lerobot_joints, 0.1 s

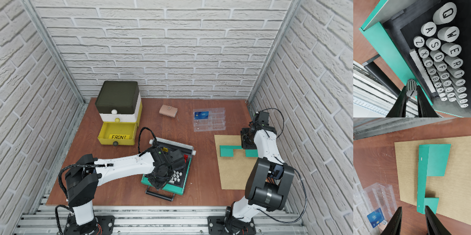R joints -20 91 69 -44 -6 73, 355 -415 121, 40 -4 -92, -92 1 -40, 36. L joints -63 107 80 -63 0 -110, 157 -2 70, 0 -2 -100, 74 -68 1, 19. Camera -124 -56 905, 63 -1 -78, 0 -100 1
{"right_j1.pos": -19.7, "right_j2.pos": 90.6, "right_j3.pos": 68.7, "right_j4.pos": -44.4, "right_j5.pos": -5.8, "right_j6.pos": 72.5, "right_grip.pos": 39, "left_j1.pos": -62.9, "left_j2.pos": 106.8, "left_j3.pos": 80.3, "left_j4.pos": -62.5, "left_j5.pos": 0.1, "left_j6.pos": -110.0, "left_grip.pos": 20}

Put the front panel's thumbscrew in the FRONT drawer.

{"right_j1.pos": -19.7, "right_j2.pos": 90.6, "right_j3.pos": 68.7, "right_j4.pos": -44.4, "right_j5.pos": -5.8, "right_j6.pos": 72.5, "right_grip.pos": 39, "left_j1.pos": -62.9, "left_j2.pos": 103.0, "left_j3.pos": 80.2, "left_j4.pos": -63.8, "left_j5.pos": -0.7, "left_j6.pos": -113.0, "left_grip.pos": 4}
